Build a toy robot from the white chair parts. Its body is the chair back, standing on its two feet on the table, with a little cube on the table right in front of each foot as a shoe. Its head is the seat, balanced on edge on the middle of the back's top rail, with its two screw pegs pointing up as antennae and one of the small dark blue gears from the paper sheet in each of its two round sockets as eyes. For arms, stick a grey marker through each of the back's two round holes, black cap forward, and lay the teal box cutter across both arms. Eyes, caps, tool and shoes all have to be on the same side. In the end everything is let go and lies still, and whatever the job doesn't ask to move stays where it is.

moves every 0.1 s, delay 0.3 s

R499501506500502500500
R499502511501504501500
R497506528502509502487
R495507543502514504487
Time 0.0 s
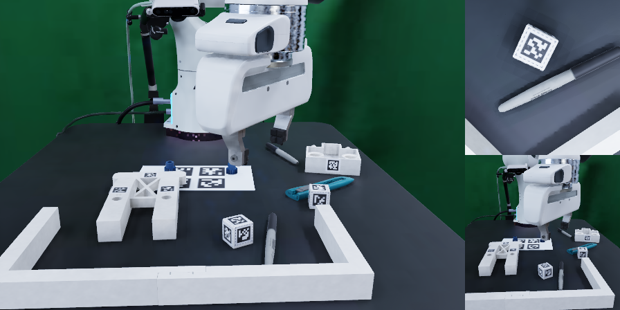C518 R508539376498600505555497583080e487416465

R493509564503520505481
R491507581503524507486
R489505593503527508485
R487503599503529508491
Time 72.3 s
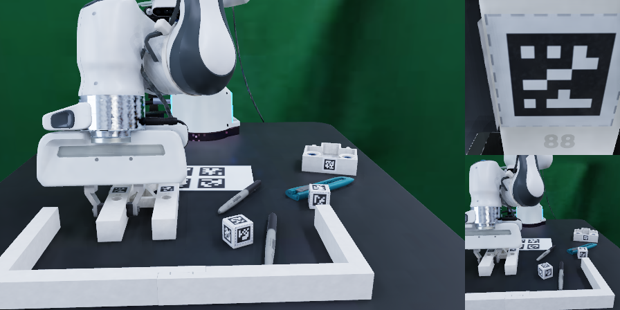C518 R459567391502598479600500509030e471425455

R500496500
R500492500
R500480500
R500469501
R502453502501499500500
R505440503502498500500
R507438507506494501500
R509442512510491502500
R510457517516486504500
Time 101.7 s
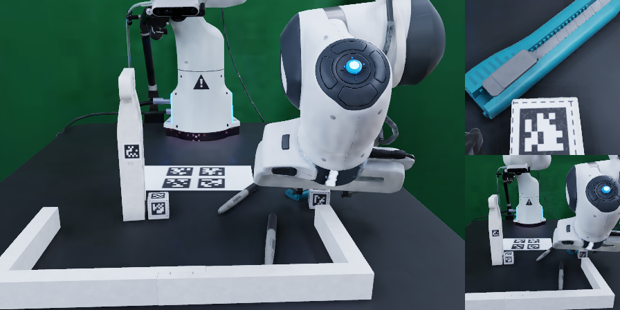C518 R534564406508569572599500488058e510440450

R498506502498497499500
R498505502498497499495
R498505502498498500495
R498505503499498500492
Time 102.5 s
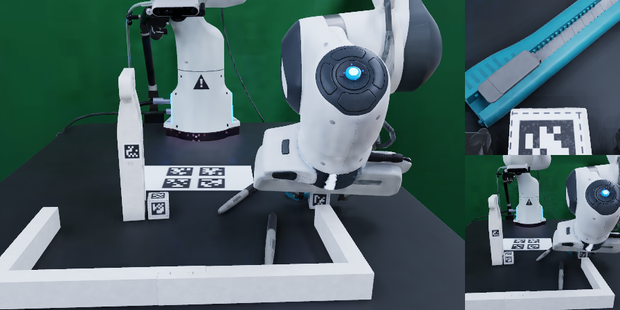C518 R534566408507570571600499490046e511440450

R498499499500500501492
R499499499500500500492
R500499500500500500492
R500499500500500500492
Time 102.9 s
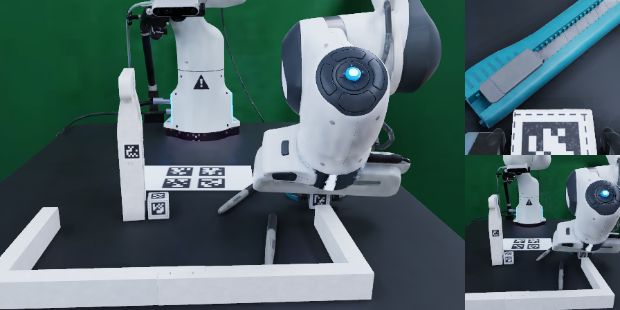C518 R533566408507571570600500490034e511440450

R500499500500500500492
R500499500500500500492
R500499500500500500495
R500499500500500500495
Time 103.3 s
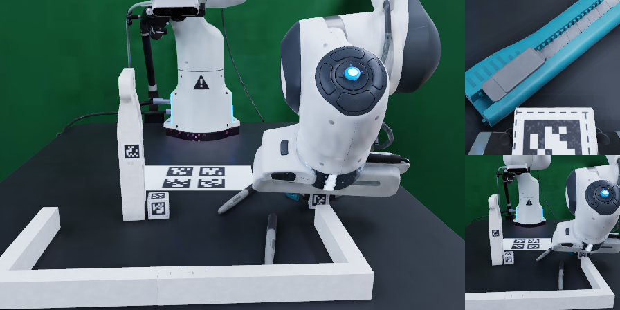C518 R533566408507571570600500490029e511440450

R500499500500500500506
hold
hold
hold
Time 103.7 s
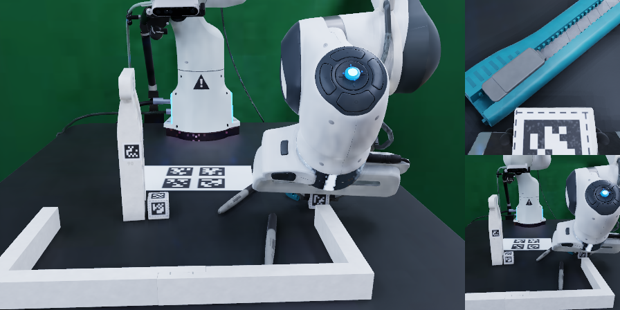C518 R533566408507571570600500490029e511440450

R500495500
R500491500
R498480501500498500500
R496471502501497500500
R487465505501489501500
R478463507500481501500
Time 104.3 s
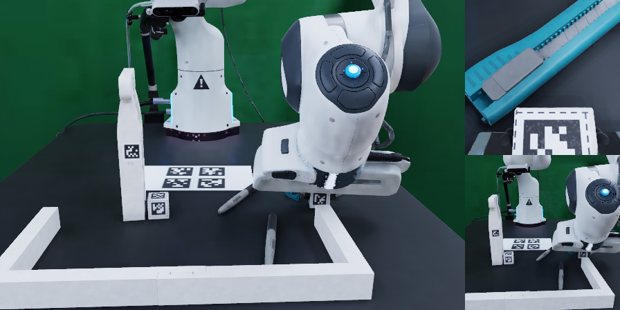C518 R534565407507571570600499490029e511439451

R465472510500470501500
R456482512500461501500
R448493514501454501500
R444500515501450500500
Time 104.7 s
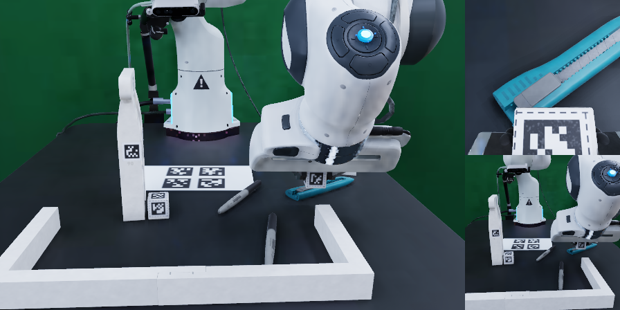C518 R529555407496571570600499506029e510434454

R443503514500447500500
R443503514500446499500
R444501514500446499500
R444499515501446499500
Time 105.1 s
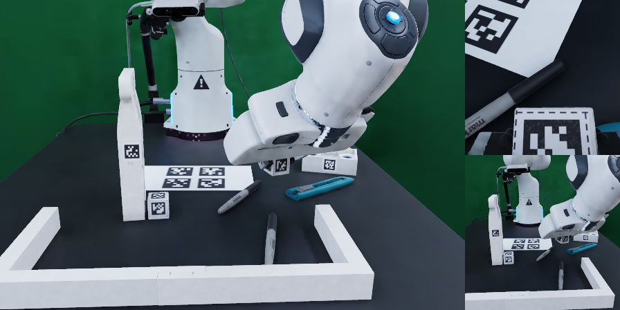C518 R512554410461570560584500554029e510429459

R445498515501446498500
R446498516501447498500
R450501514501453497500
R454503512501458497500
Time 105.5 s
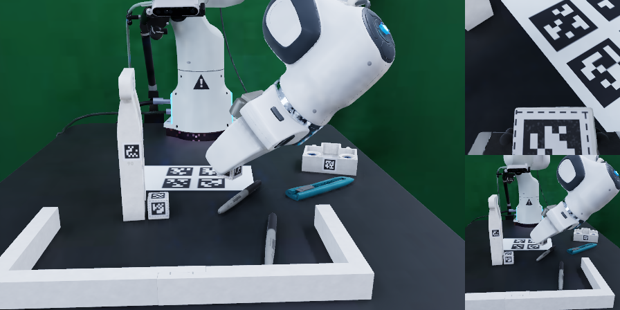C518 R492556412431569523534502594029e508422465

R462508507501469498500
R468513501499478498500
R478515495498488499500
R485517491497494500500
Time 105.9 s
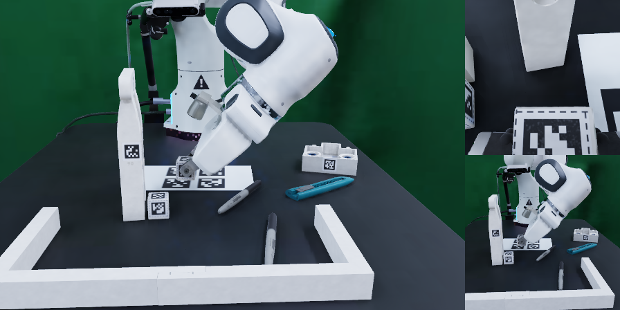C518 R478558415428570496494500600029e505418468

R490517490497498500500
R492516491
R494513490
R495510489
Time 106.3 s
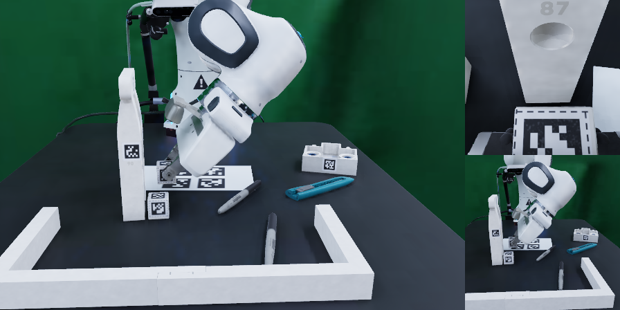C518 R473560416430571488484501599029e503418468

R495508489
R495508490
R495508491
R496507492
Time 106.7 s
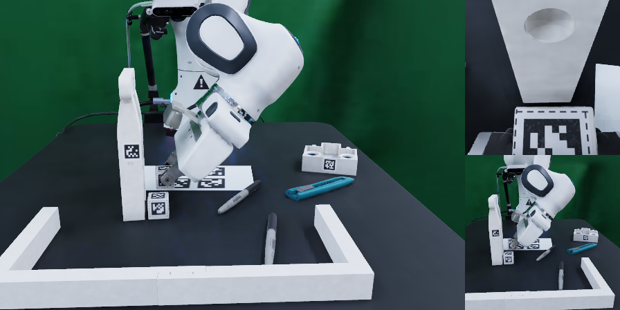C518 R472562415430571488484501599029e504419466

R497506495
R499504497
hold
hold
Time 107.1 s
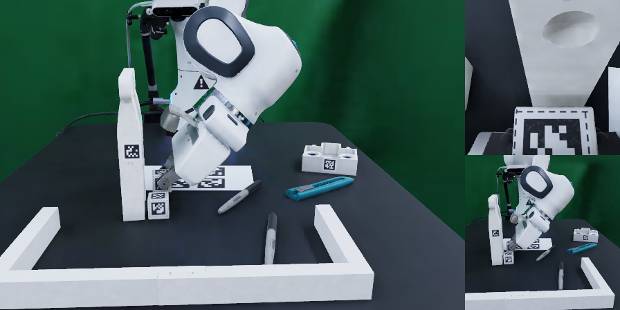C518 R471563413430570487484503599029e504420465

R502498501
R502498501
R502497501
R501497501
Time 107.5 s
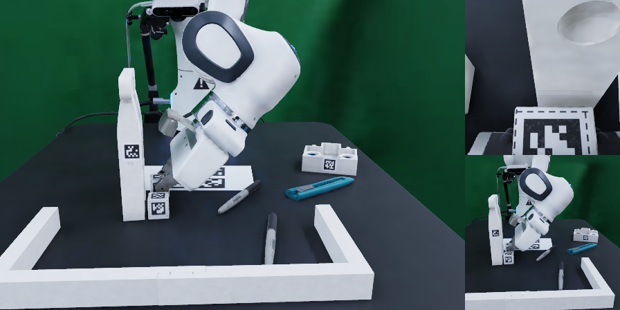C518 R471564413430570487484503599029e505422464

R501497501
R500497501
R500497501
R500497501
R500497501
R500497501
R500497501
R500497501
R500497501
R500498502
R499499502
R499499502
R499500502
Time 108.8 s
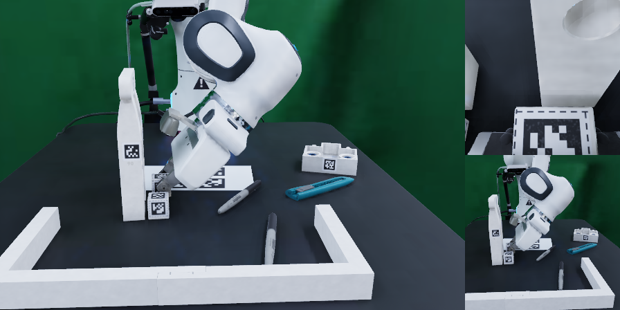C518 R471564412430570486484503599029e505421464

hold
hold
hold
hold
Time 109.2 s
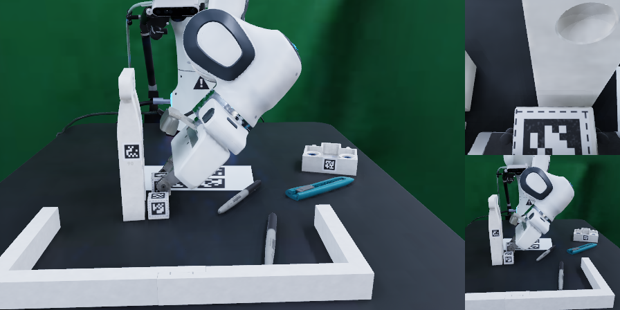C518 R471564413430570486484503599029e505421464

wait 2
R500501500
R499502501501499500500
R498503502
R497504503
R496506504502500500500
R497507504
R497508504
R498507502502499500500
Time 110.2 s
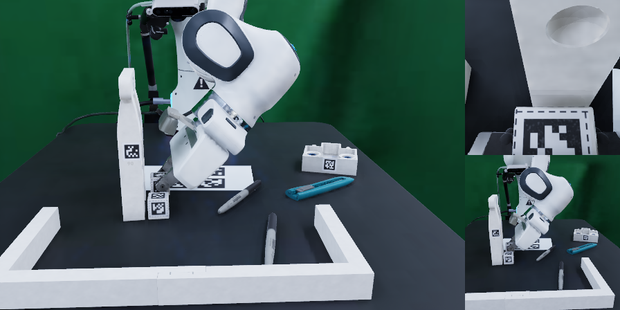C518 R470564414430570487483502599029e504421464

R498507502
R499507501
R499507500
R499507500
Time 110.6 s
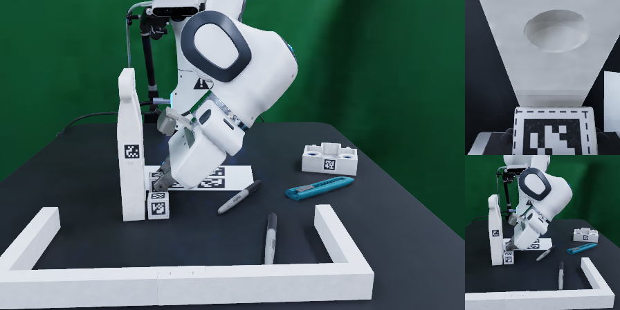C518 R470564415430570487483501599029e504421464

R499507499
R499507499
R499507499
R499506499
R499505498
R499503497
R500501496
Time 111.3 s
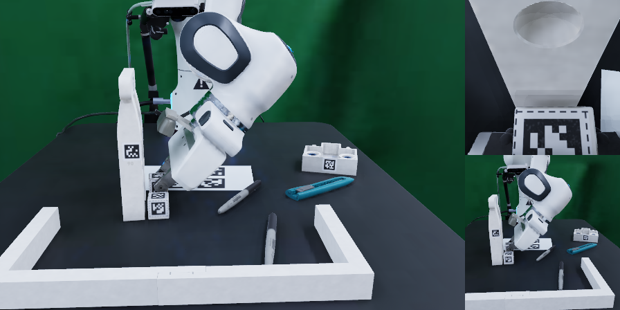C518 R470565416430571488483500599029e504422463

R500500496
R500500498
hold
hold
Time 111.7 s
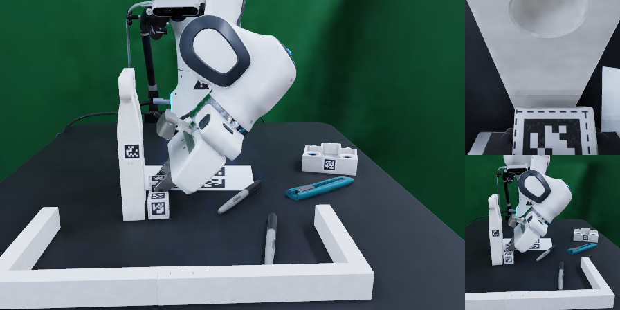C518 R470566415430570488483500598029e505422463

hold
R500500500500500500514
R500500500500500500514
R500500500500500500508
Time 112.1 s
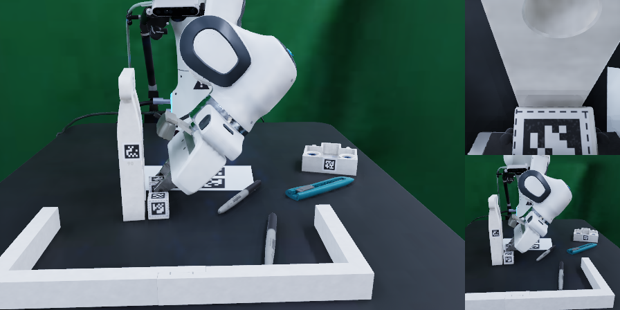C518 R470566415430570488483500598029e505422463

hold
hold
hold
R502497500
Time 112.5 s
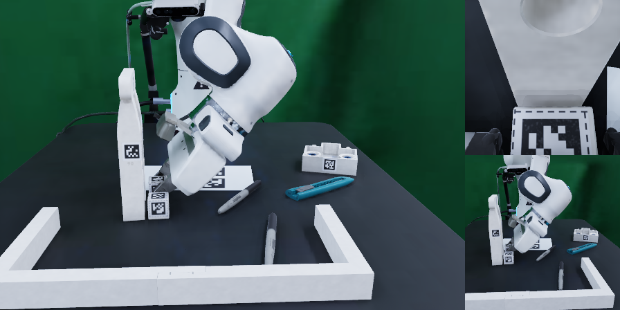C518 R469566415430570488482500598042e505422463

R503496501
R508491502
R512487503
R521478504
R528469506500502500500
R534462506500507497500
R538459507499512494500
R537462504499520488500
R535467502499527483500
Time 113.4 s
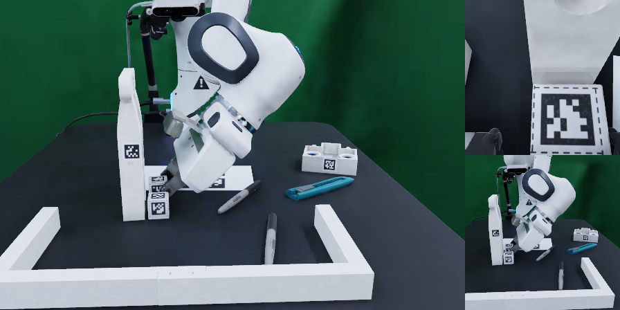C518 R475563413430570487482500598042e505420465

R531475495498534479500
R527481488496540476500
R525487483494543474500
R526490480491544474500
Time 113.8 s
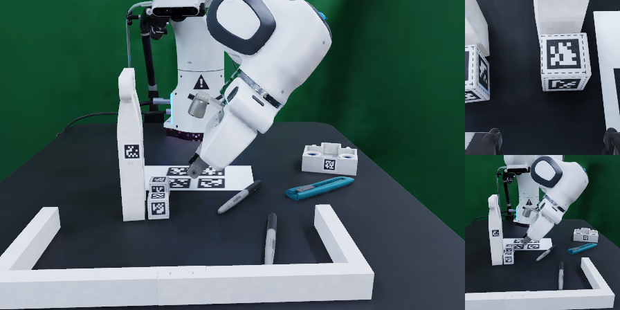C518 R487556412440580501506504600042e502416470

R528491479488544475500
R530492480486544476500
R532492480483545478500
R532492481481546480500
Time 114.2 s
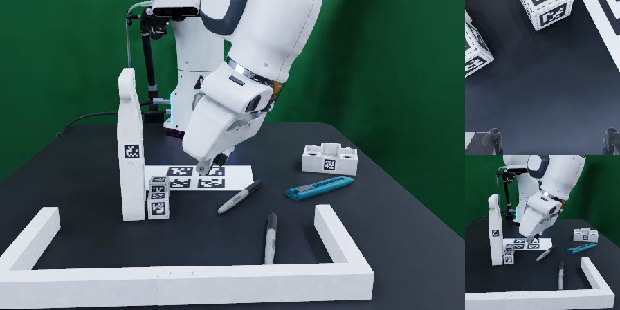C518 R493554404467593514550505587042e497415470

R532492481479546483500
R531494483479546485500
R530496485478546487500
R530498485477545489500
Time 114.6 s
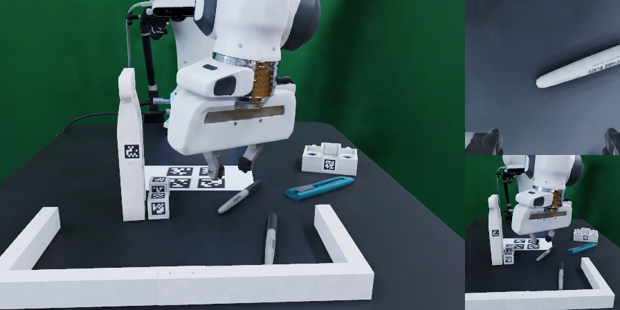C518 R501553395492600501583506556042e495415469

R527500488480540492500
R524502490483535494500
R517503494488527496500
R511502496492520497500
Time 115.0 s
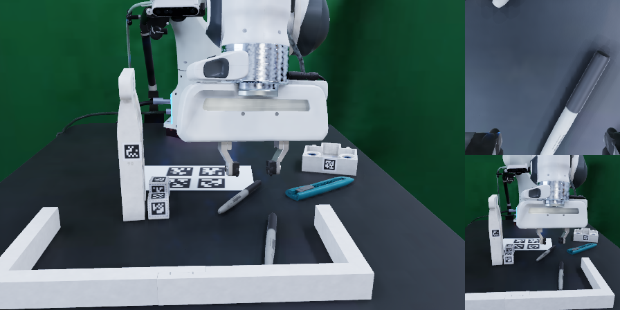C518 R509550387499597477599504514042e500416469

R506502499496513497500
R502501500498508498500
R501501500500506498500
R501501501500505498500
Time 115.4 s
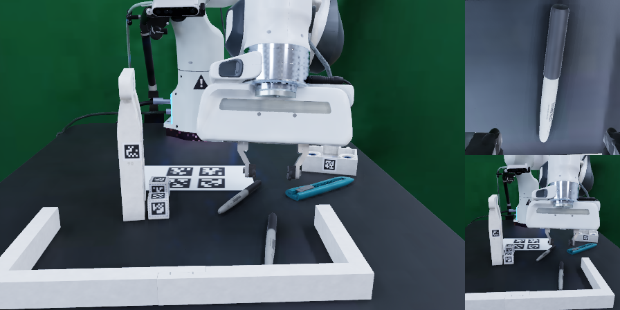C518 R513551385496594466600502493042e508419469

R503501502501505498500
R503501502501505498500
R504501502501503499500
R504502502
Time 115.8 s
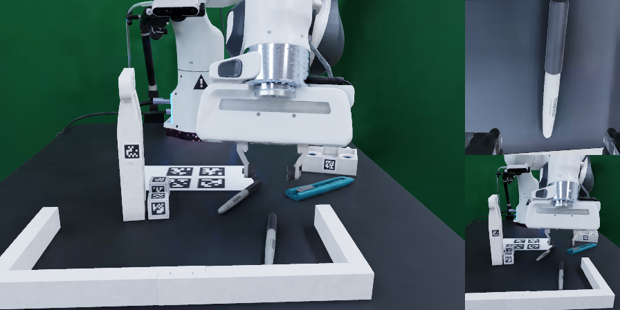C518 R512551385496594466600501490042e509419469

R503502502
R501502501
hold
hold
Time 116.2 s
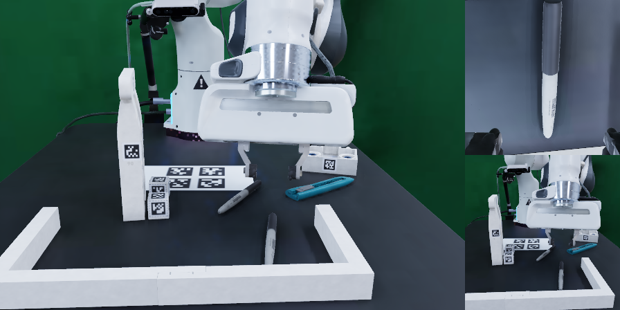C518 R514551385496594466599500488042e510419469

hold
hold
hold
hold
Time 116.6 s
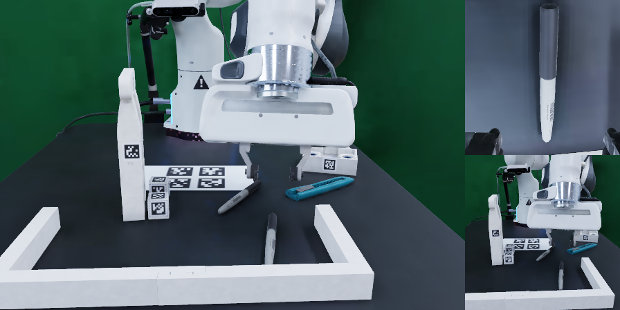C518 R514551385496594467599500488042e510420469

R499501499
R499503499
R499509496
R498514494
R498522490
R499528487
R499531486
R499531485
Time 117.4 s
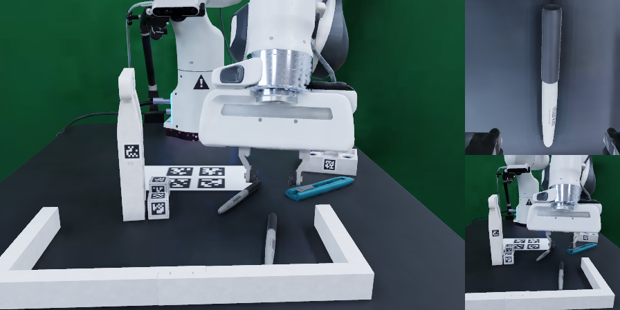C518 R513554385495594468599501488042e510422467

R500527487
R501523488
R502516491
R502510493
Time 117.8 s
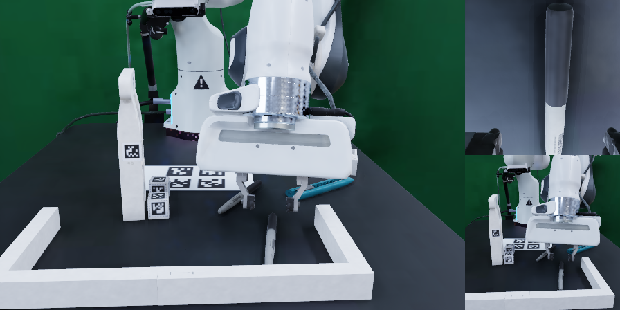C518 R512563382495595468599501487042e511428460

R502506495
R502503496
R501501497
R501500498
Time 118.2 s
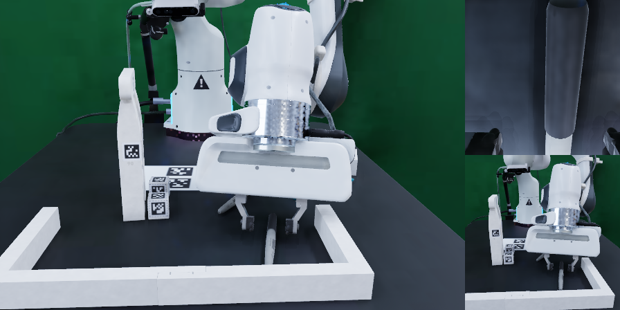C518 R512568379494595468599502487042e512432457

hold
hold
R502499499498499498495
R501499500498499499495
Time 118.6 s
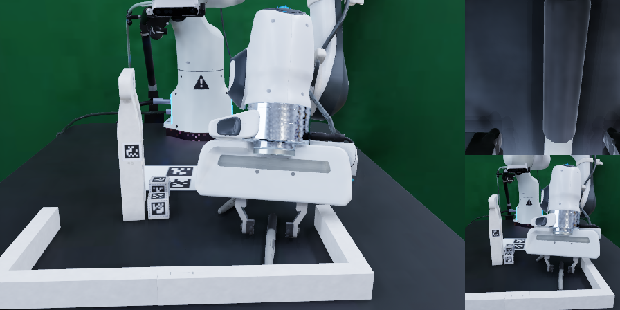C518 R512568379494595468599501487042e512433456

R500500500499499499492
R499500501500499500492
R499500502500499500492
R500499502500499500492
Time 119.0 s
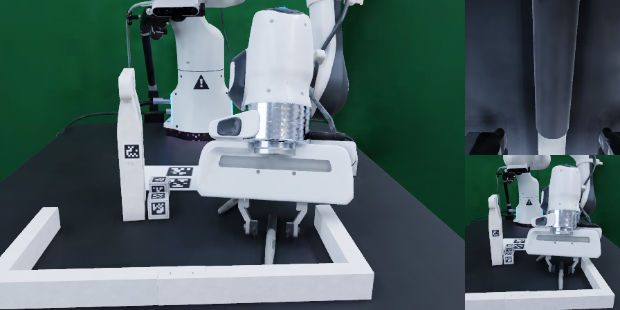C518 R513568378496594466599500487035e511433455

R500499502500499500492
R500499502500499500492
R500499502500500500492
R499499502500500500492
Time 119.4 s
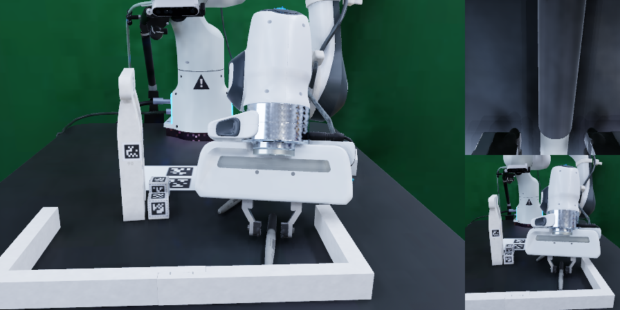C518 R513568378496594466599500488022e510433455

R500499501500500500493
R500499501500500500494
R500499500500500500495
R500499500501500500495
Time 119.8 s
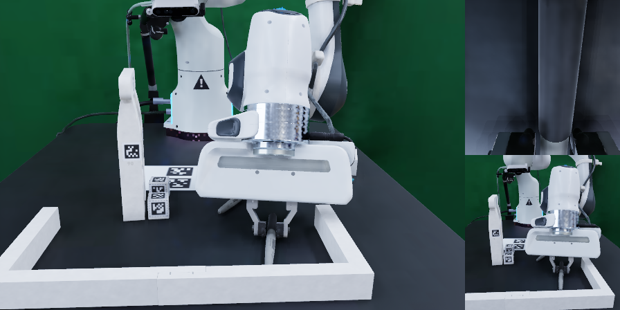C518 R513568379496594466599500488012e510433455

R500499500501500500495
R500499500501500500506
hold
hold
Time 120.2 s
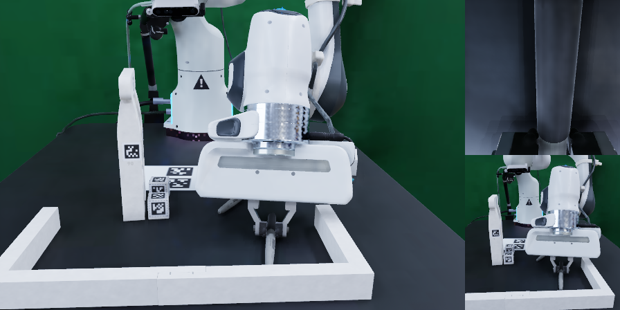C518 R513568379496594466599500488011e510433455

hold
R500495500
R500490500
R500478501
R500466501
R498455505500507500500
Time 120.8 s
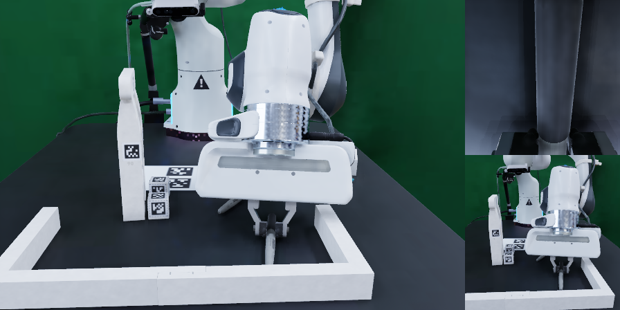C518 R513568379496594466599500488011e510432456

R497449511500512500500
R495456522500523500500
R494465530500533499500
R492478536499543499500
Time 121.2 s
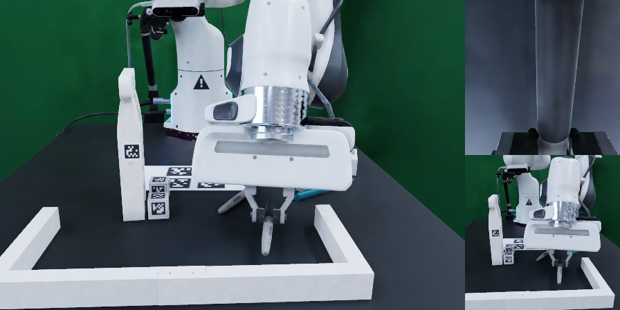C518 R511559377494594467599501484011e512428461

R489488538498549499500
R487493537497553500500
R483496533496554501500
R480498526496552502500
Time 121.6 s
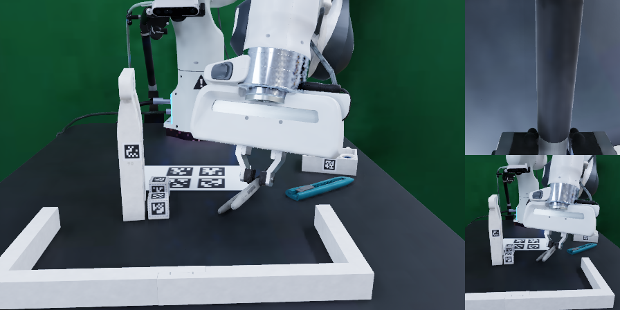C518 R507551387482595474585502448011e521422475

R478499520495549503500
R476500512495540503500
R475500506495532503500
R477500498495521502500
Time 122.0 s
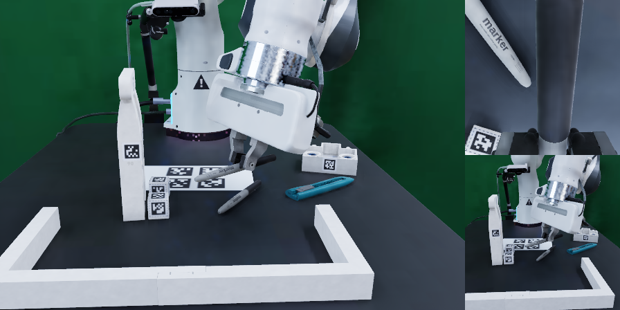C518 R501551400472595489545504411011e530423485

R480500493495513501500
R488499490495507501500
R493499489495504500500
R498498490495502500500
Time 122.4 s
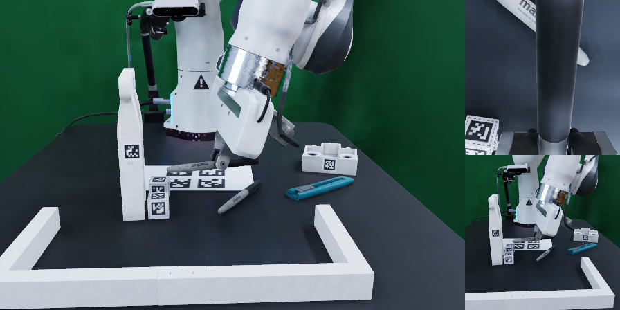C518 R493552403467594497521504402011e534426486

R502498490495501500500
R503498490495501500500
R504498490495501500500
R504498490495501500500
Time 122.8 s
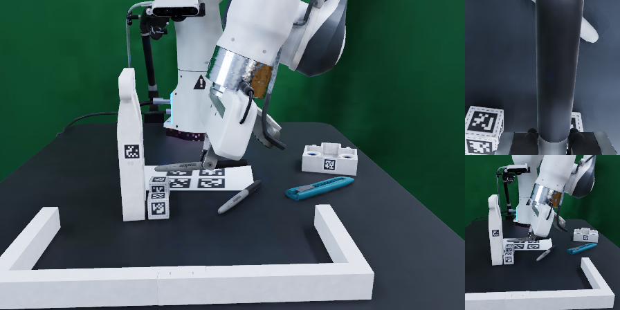C518 R490552403467594498518504402011e534426485

R503498490496500501500
R503499492497499501500
R502499495
R501500497
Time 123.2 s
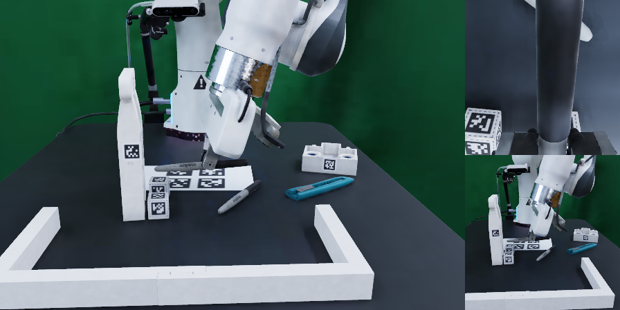C518 R491552402468595496516501401011e534427485

hold
hold
hold
hold
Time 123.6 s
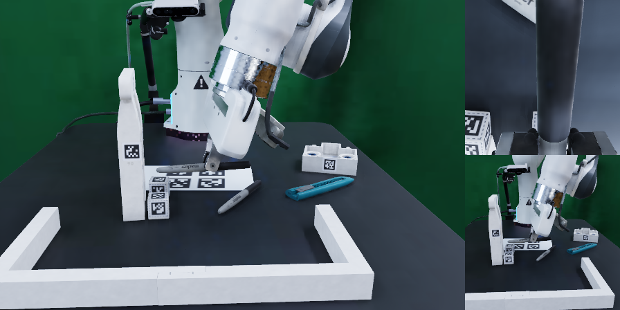C518 R491552401466594494517500402011e536428485

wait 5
R499499501500500499509
R497499500
R495498500
R493498500500500500500
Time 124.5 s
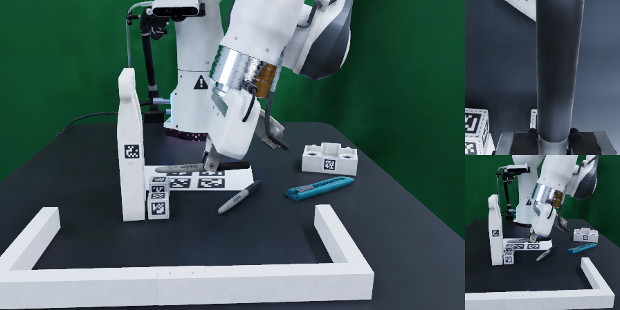C518 R491552401466594494518500402012e536429485

R492499500
R492499500
R493500501
R495500501
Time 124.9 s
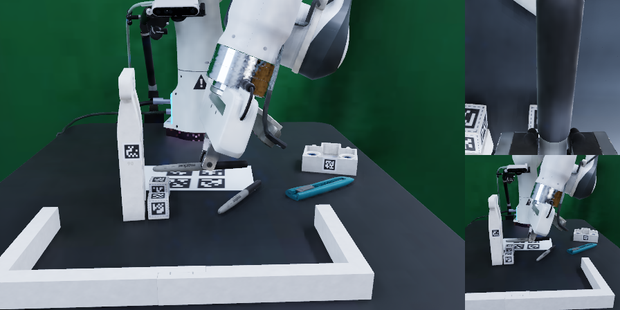C518 R490551400466594494518500402012e536429485

R497500502
R498501502
R498501502
R498501502
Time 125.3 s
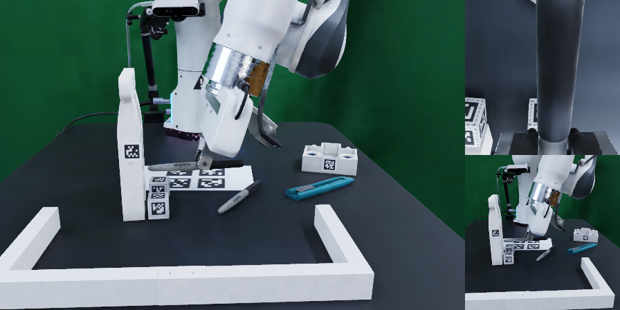C518 R489551400466594494517500402012e536428485

R499501502
hold
hold
R502500501
R502500500
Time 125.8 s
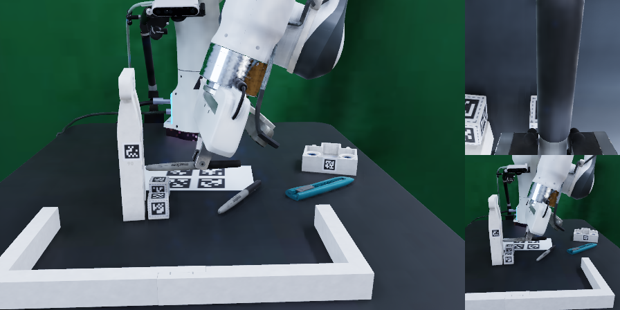C518 R488551400465594494517500402012e536429484

hold
R500500500
R498500499
R494499499
R492499498
R490499498
R490499499
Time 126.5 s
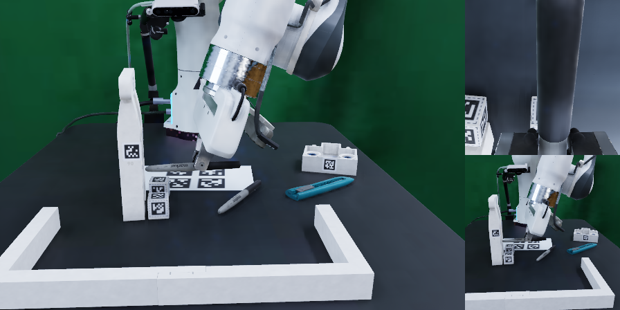C518 R487552400465594494517500402012e535429483

R491500499
R491500499
R491500499
R491500499
